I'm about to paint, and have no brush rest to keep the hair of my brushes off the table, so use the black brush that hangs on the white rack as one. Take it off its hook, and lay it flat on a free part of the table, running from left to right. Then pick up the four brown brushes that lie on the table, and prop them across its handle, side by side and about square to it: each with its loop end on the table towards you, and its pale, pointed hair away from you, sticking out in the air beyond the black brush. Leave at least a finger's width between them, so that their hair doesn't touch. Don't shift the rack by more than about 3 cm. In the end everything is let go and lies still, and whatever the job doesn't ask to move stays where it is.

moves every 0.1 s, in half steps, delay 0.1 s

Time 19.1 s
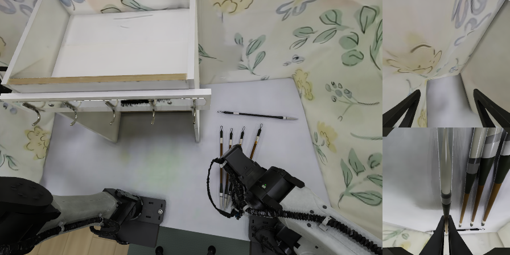C571 R534647263511595528409498542007 L383578316512554583599500485094

R530440515492578503494
R535452518491592502494
R537462524491602502494
R537466527494606502494
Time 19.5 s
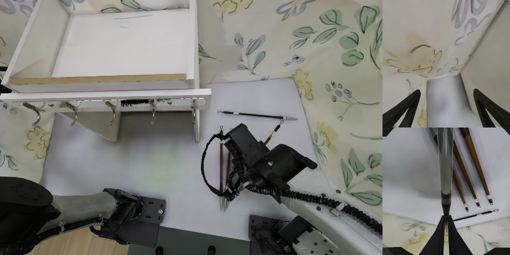C571 R537640269517596521428497570007 L383578316512554583599500485094

R538470529495608504494
R536472530495608504494
R535476528495608504494
R531478529495608504494
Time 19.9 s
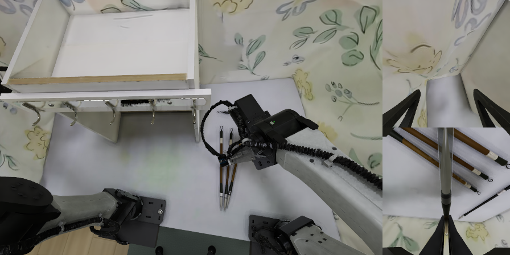C571 R543636278525596508480497598007 L383578316512554583599500485094

R530482528495608504494
R530484528494608505494
R530488528494610505494
R528488526492610506494
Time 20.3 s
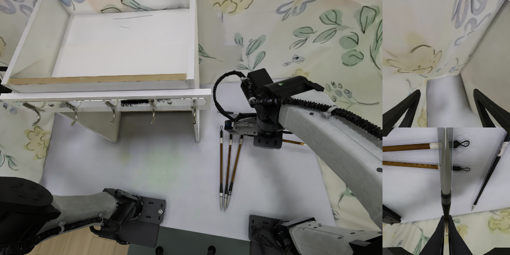C571 R549636287525597496532496595007 L383578316512554583599500485094

R525492526492610506494
R524492524492610506494
R521496524492610506494
R521500524492610506494
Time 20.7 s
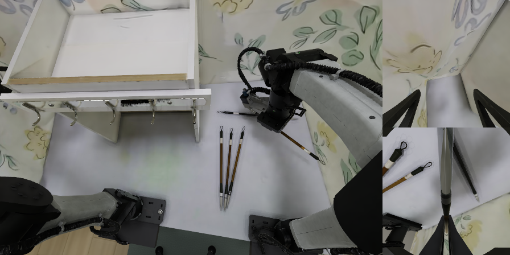C571 R555636295519597486571496570007 L383578316512554583599500485094

R519506524492608506494
R517512522491606507494
R511518517491596507494
R506524513491588507494
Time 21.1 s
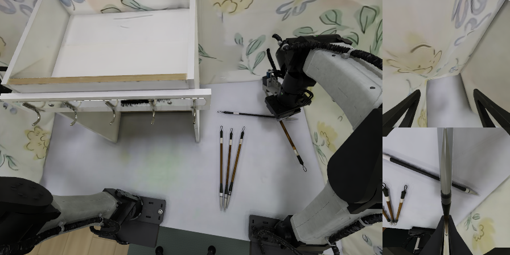C571 R561640304507598480598497521007 L383578316512554583599500485094

R498532507491570507494
R494540505492556506494
R488540504494538505494
R488540507498524504494
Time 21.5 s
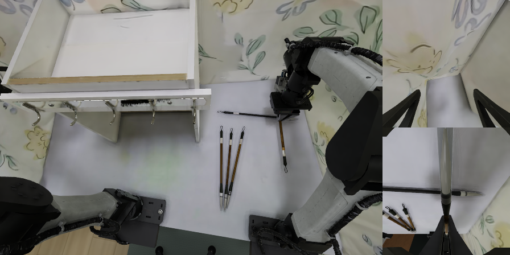C571 R563646305500597475600498493007 L383578316512554583599500485094

R487536503499514506494
R488536497499508506494
R489530499497508505494
R490526500497508505494
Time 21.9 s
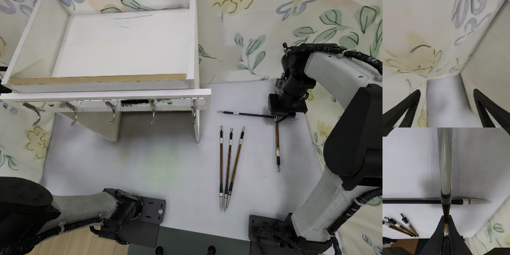C571 R563651305499597476600498490007 L383578316512554583599500485094

R490520500497508505494
R489512499498506504494
R489506496498506504494
R491506495497506505494
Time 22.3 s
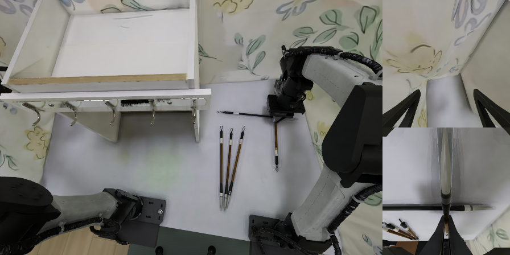C571 R563653306499597476599499490007 L383578316512554583599500485094

R489504493497506505494
R491502495497506505494
R491502495495506504494
R493502495497504502494
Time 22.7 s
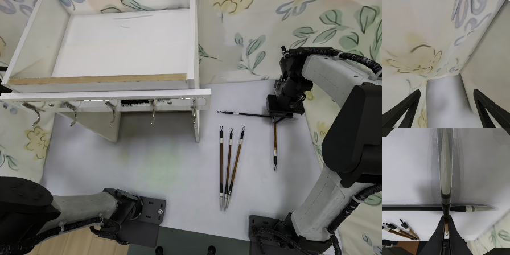C571 R562653306498597476599500489007 L383578316512554583599500485094

R496502495
R498500494
R499500496
R499500496
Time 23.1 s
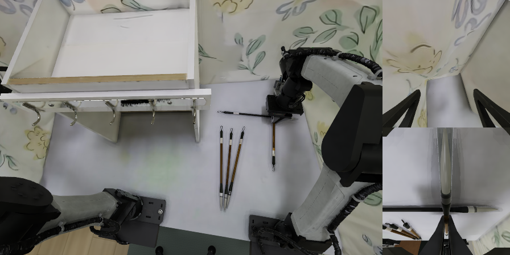C571 R562653306496597476599500487007 L383578316512554583599500485094

R499500496
R499500496
R499500496
R501500494
R499500496
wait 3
R500498497499500498514
R502498499499500498514
R502482499498500501511
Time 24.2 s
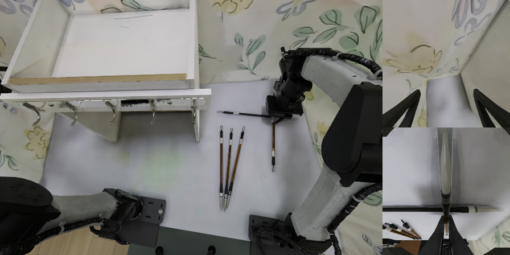C571 R561653305496597475599500487019 L383578316512554583599500485094

R500466500
R499444498500492500500
R497424502504484499500
R491420495507466499500
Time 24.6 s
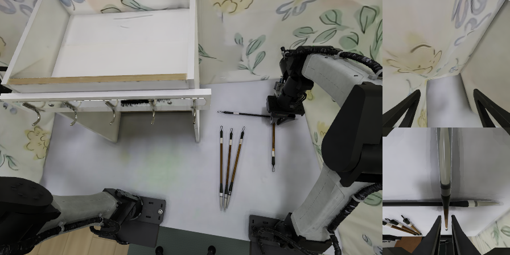C571 R561651304496596472599500487019 L383578316512554583599500485094

R484418487509448498500
R475422479513424497500
R470430468515406496500
R471446457511396494500
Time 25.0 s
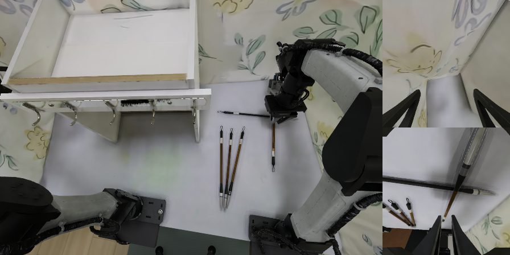C571 R557643299502596472599503515019 L383578316512554583599500485094

R476458460511392494500
R478466469513390494500
R477472477518388496500
R473476485520388497500
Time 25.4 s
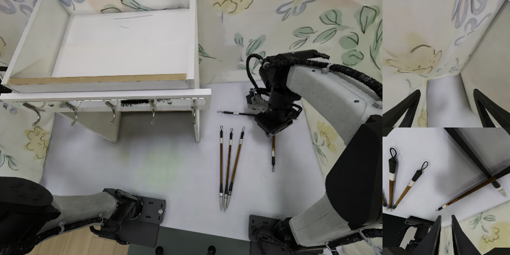C571 R551640287515595473579505562019 L383578316512554583599500485094

R470480491522388498500
R467484493522388498500
R467486493521388501500
R462488494521390501500
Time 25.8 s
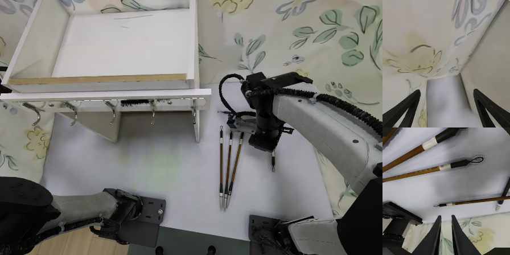C571 R546640278524596484536506593019 L383578316512554583599500485094

R461488495521390501500
R455490495521390501500
R454490493521390501500
R451490493521390501500
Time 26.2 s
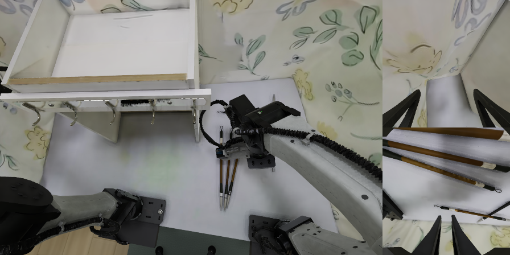C571 R540641270527596498483506598019 L383578316512554583599500485094

R447490494521390501500
R445490495521392501500
R441490493518394501500
R443490496518402501500
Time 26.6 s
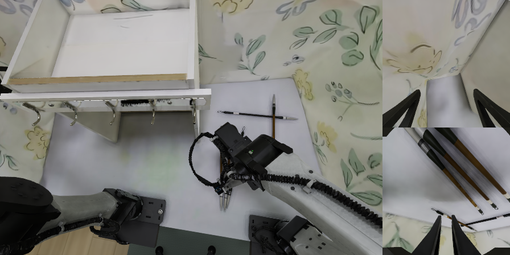C571 R535642263525596511440506580019 L383578316512554583599500485094

R445490498520408502500
R451488503519422505500
R455486505519434505500
R460484514518450506500
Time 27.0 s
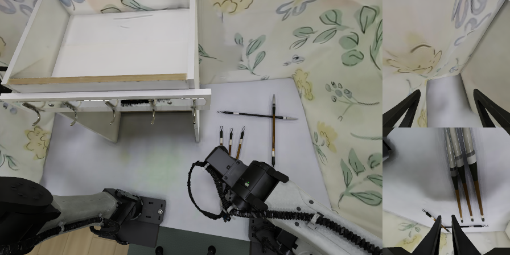C571 R530643257518596522410507544019 L383578316512554583599500485094

R467484516518460506500
R473484521517474509500
R477484523517484509500
R477482526519490511500
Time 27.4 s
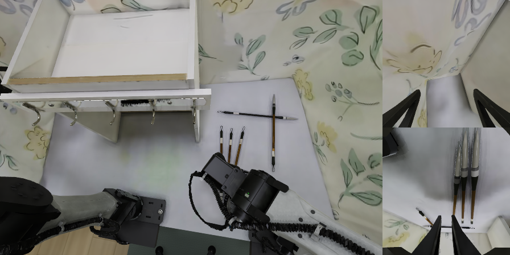C571 R528644256515596524405507531019 L383578316512554583599500485094

R479482525519492511500
R479482525517492509500
R480482523516494510500
R481486521515494509500
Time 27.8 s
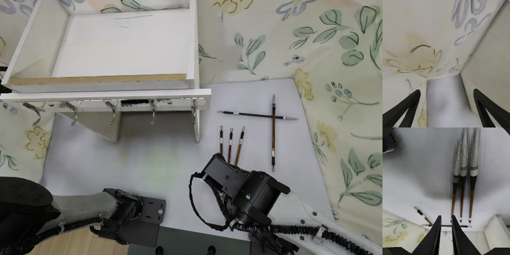C571 R527643258513595527405505529019 L383578316512554583599500485094

R487490516511496507500
R492494509505498503500
R498498504
hold
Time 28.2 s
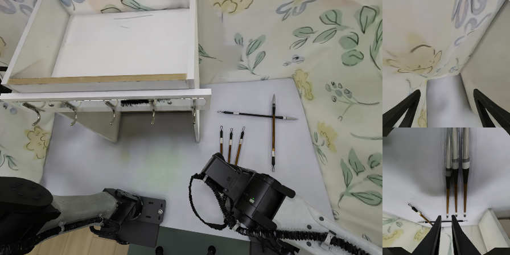C571 R525642260510594532404501528019 L383578316512554583599500485094

hold
R501520502
R501538504
R502554506
R500562510
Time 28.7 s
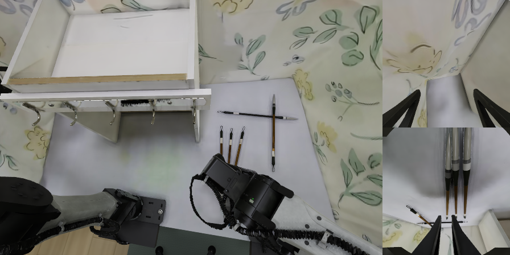C571 R526644260509594532404500527019 L383578316512554583599500485094

R497556512
R497550515
R496538514
R499530511
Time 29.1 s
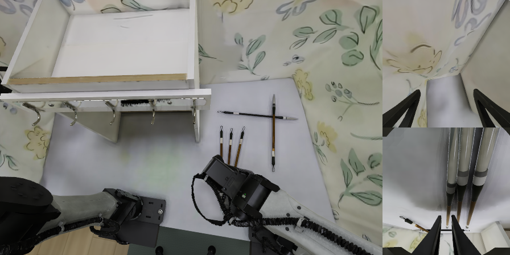C571 R526653260510594532404501526019 L383578316512554583599500485094

R501520507
R501514504
R503512500
R506512498
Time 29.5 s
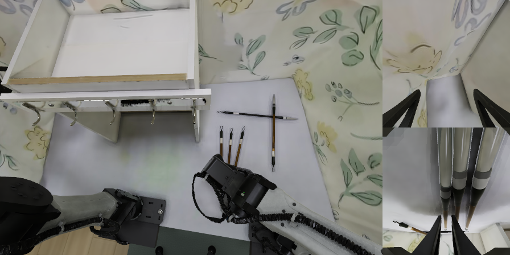C571 R525654262508594533403499526019 L383578316512554583599500485094

R508512497
R508512497
R508510497
R506506498
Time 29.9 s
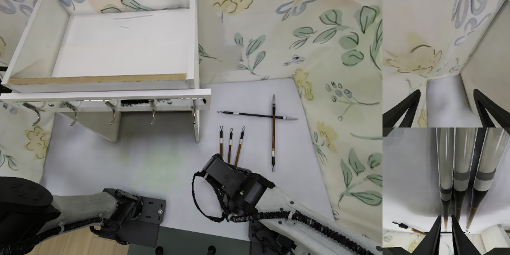C571 R525655262509594533404500527019 L383578316512554583599500485094

R503506498
R503506498
R506506498497500500480
R508506497497498500480
R508506494496498498493
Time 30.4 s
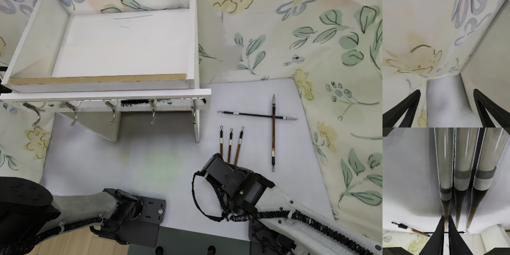C571 R525655262509594533404500527007 L383578316512554583599500485094

R507506492496498498494
R508486491496498498494
R507468492
R512444496496508501494
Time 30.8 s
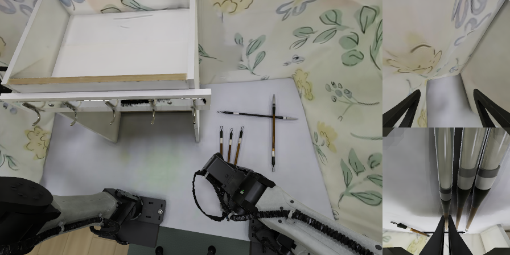C571 R525655262509594533403500526007 L383578316512554583599500485094

R511420501497518502494
R513412513496538508494
R524422514493558511494
R538440516489580511494
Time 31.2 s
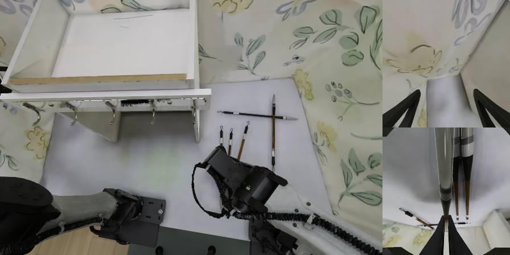C571 R527644266511594532408497539007 L383578316512554583599500485094

R544450516487592513494
R540460519487600513494
R539468520486604514494
R536474520488606514494
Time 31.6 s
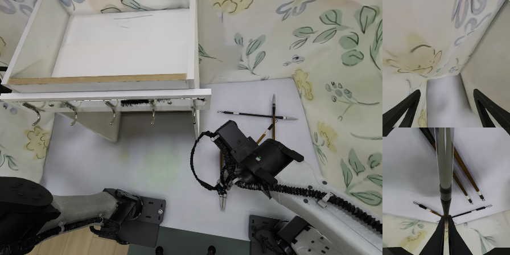C571 R533638272518595525431494573007 L383578316512554583599500485094

R533476522488608514494
R529480523489608511494
R525480526489610511494
R524484524489610509494
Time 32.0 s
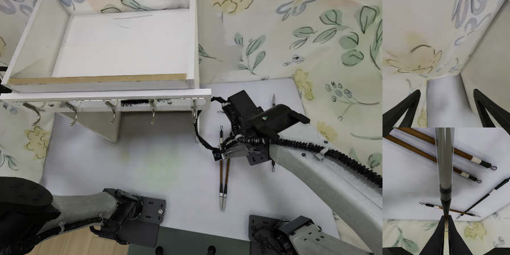C571 R538636280523597511478494597007 L383578316512554583599500485094

R523484523489612509494
R520488522488612507494
R519488521487612506494
R517492522487612506494
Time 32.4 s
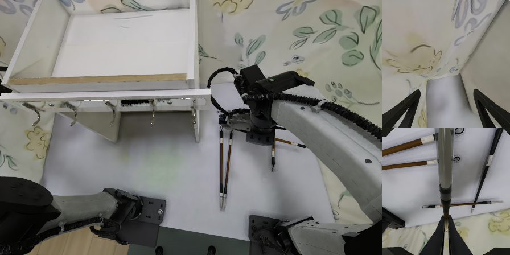C571 R544636290521598496538496593007 L383578316512554583599500485094

R516492520485612504494
R514496517485614504494
R511498517484614502494
R510504515484614502494
